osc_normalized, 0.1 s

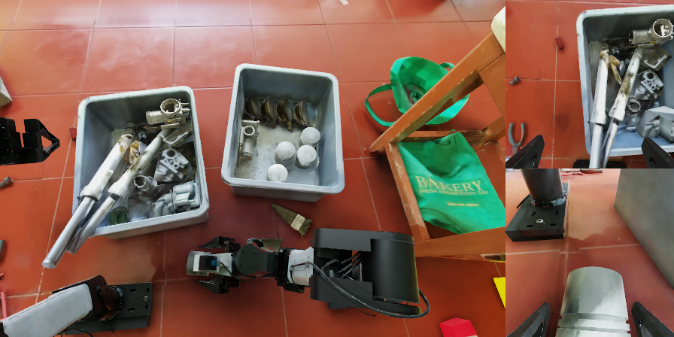R 67 89 28, 8 90 -44, 100 -9 -1, 81. L 272 357 310, 43 -1 -90, 3 -100 2, 95. Camera 40 -2 719, 38 -7 -92, -8 -100 5

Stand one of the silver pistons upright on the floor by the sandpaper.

[0.000, 0.000, 0.000, 0.000, 0.000, 0.000, 0.12, 0.000, 0.000, 0.000, 0.000, 0.000, 0.000, -1.00]
